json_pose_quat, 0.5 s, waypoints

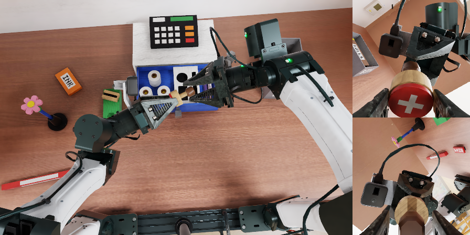R 308 -22 287, 0 92 -39, -58 -32 -75, 39. L 288 30 281, 37 -92 13, -56 -11 82, 37. Camera 72 30 786, 32 -2 -95, -7 -100 0
{"right": {"position": [0.308, -0.022, 0.287], "rotation": [0.527, -0.794, 0.253, 0.167], "gripper": 0.039}, "left": {"position": [0.288, 0.030, 0.281], "rotation": [0.664, 0.657, -0.071, 0.349], "gripper": 0.037}}

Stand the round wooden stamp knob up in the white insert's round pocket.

{"right": {"gripper": 0.000}, "left": {"rotation": [0.664, 0.657, -0.070, 0.350], "gripper": 0.000}}
